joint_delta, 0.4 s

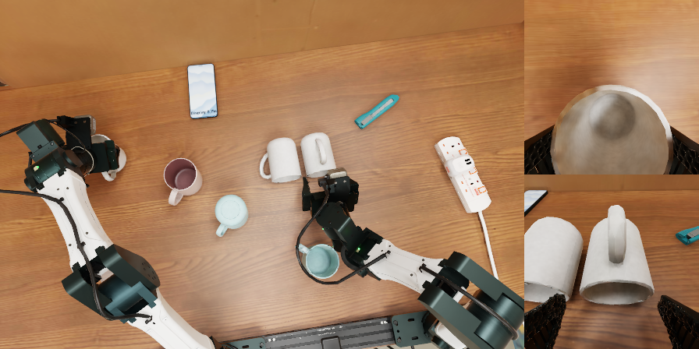R joints 40 109 38 34 32 21, 376 -51 58, 86 2 -51, 3 -100 1, 87. L joints 28 142 126 -53 14 28, 519 480 83, 43 -5 -90, -5 -100 4, 76. Camera 225 124 957, 20 -3 -98, -15 -99 0

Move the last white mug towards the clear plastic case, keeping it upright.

R514415558302543610499 L497375364503472469458
